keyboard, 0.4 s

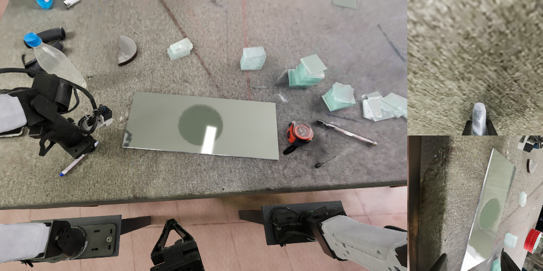R -38 380 -46, -25 71 66, -20 -70 69, 49. L -320 555 168, -1 100 -1, 78 0 -63, 12. Camera 571, 3 93 35, 100 -3 0

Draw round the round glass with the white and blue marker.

R> s1 L> a1 r3 s1 z15
